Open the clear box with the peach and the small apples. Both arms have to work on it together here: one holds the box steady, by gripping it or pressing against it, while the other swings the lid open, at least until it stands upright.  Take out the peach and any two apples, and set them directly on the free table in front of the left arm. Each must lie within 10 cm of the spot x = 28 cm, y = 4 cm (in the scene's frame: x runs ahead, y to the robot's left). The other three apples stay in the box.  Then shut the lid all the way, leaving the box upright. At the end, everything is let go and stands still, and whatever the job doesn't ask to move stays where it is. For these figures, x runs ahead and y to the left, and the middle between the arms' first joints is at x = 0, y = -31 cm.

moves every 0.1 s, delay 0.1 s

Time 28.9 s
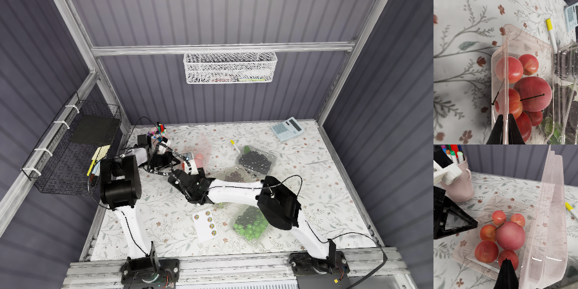C550 R471687376488547587599495516000 L450704396567565535572432487007

R533467494502500506500 L506501502
R528468494503500506500 L506501502
R517471496503500507500 L505501502
R512474497503500506500 L505501502
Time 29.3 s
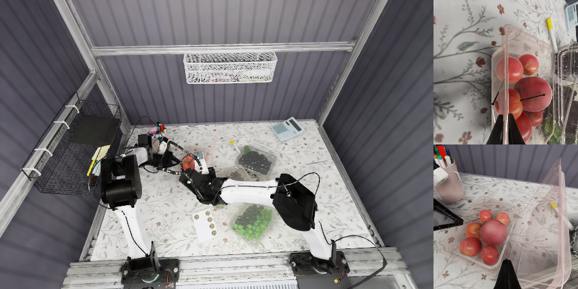C550 R481684374489547587599495516000 L450704396568565535572432486007

R507477496503500506500 L505501502
R505478494502500505500 L504501502
R500478480497498506500 L503501501
R496478467492496508500
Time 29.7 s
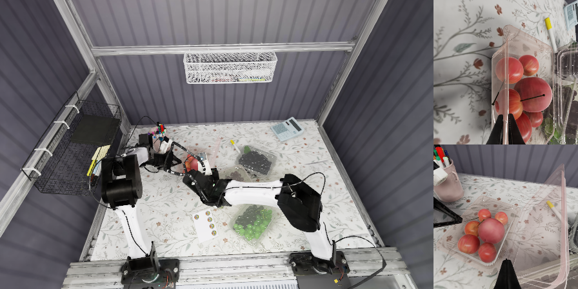C550 R483683372488547588599496516000 L451704397568565535572432485007

R495479461489495508500
R510482465487494509500 L501501501500501499533
R528487474485495508500 L501501501500501499533
R538490480485495507500 L501498500500500498520
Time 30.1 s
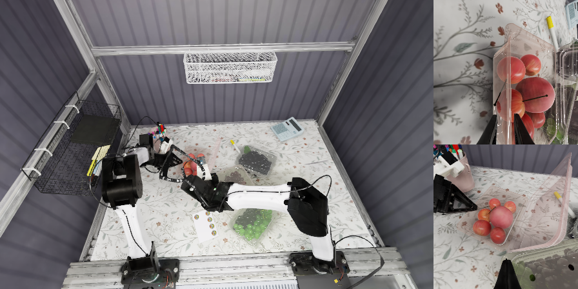C550 R483682362482555582598501522000 L451706396567566534573433485029

R541491490483495508500 L499487501501499497500
R540495496482494509500 L496483500502499497500
R532497498484494508500 L496482500502499497500
R525500507485493507500 L492478498503500502500
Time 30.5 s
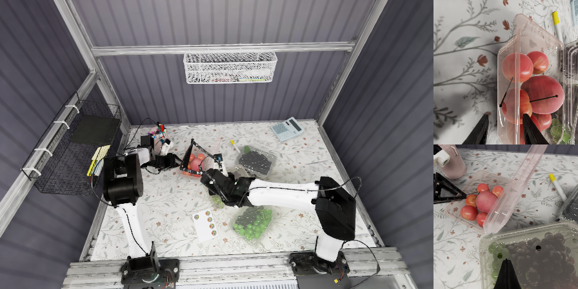C550 R497682361477566572597509523000 L451708396567566532573433486039

R519502515485491507500 L487473496505500507500
R518504519485490507500 L483469495507500511500
R512500511489491505500 L485460498508506512535
R501496499493491504500 L488457498508513512535
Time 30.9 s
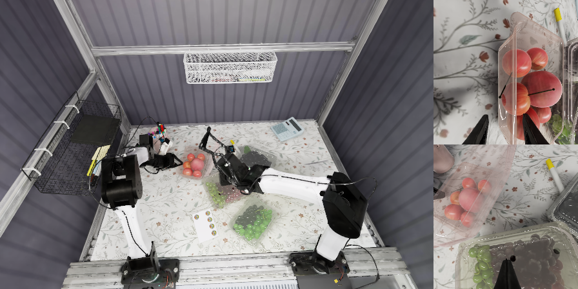C550 R506685370473575561596517522000 L449704395563570533577438483047

R493493490497492503500 L493457498507519512519
R493491491498494503500 L497460494505522512500
R495490493499496502500 L505473489502524512500
R496490494500497502500 L510486486500524512500
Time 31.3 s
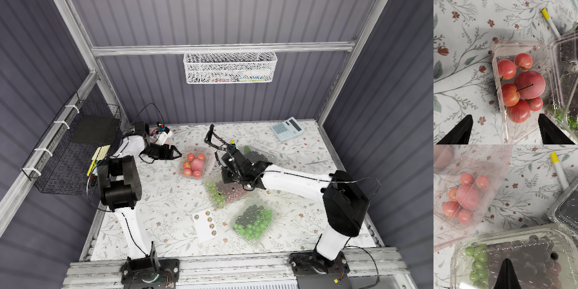C550 R507686370469577556595519526000 L447690398558575531580453464074

R497489496 L520500485498525512500
R498488498 L525507487498525513500
R499489500 L525508491500523512500
R500493501 L522507493501519510500
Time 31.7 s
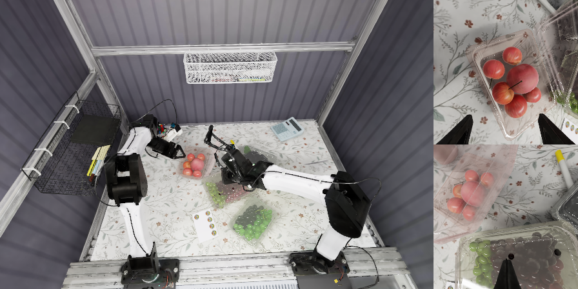C550 R506685368467577555594520528000 L454689397554582519574465442074

R500498501 L516505494501515508500
L508501496500510506500
L506500498500508505500
L505500498500507504500
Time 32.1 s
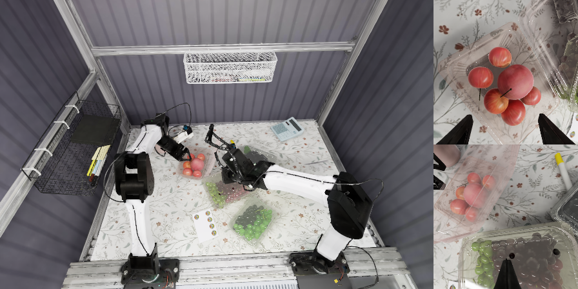C550 R506684368466576555594521528000 L461692397549587512566472430074

L507500497499506503500
L508501497499506503500
L509500497499506503500
L508500498499506503500
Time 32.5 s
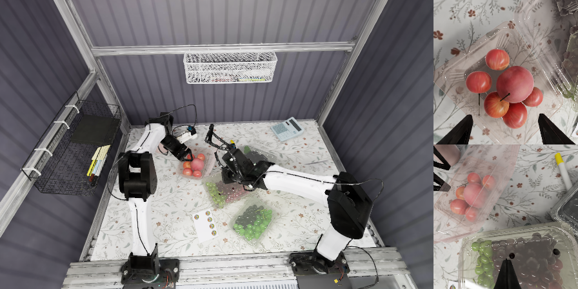C550 R506684368466576555594521528000 L463693397545589509562476425074

L507499497499505502500
L504499497499503501500
L501499496
L500498497
